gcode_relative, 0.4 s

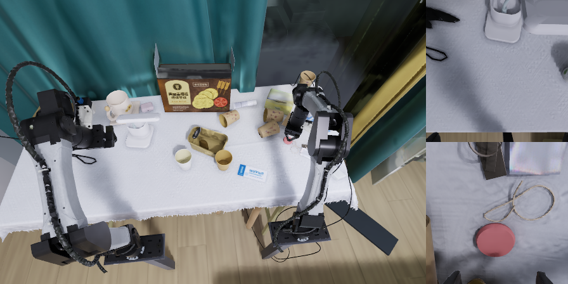R 397 -370 59, -2 1 -100, -87 50 2, 57. L 275 341 321, 47 -1 -88, 0 -100 1, 93. Camera -146 13 914, 53 -3 -84, -10 -100 -2

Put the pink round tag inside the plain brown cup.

T1 G91 G1 X-3.2 Y0.1 Z-23.3 A-0.1 B0.4 C-0.2 S57.3
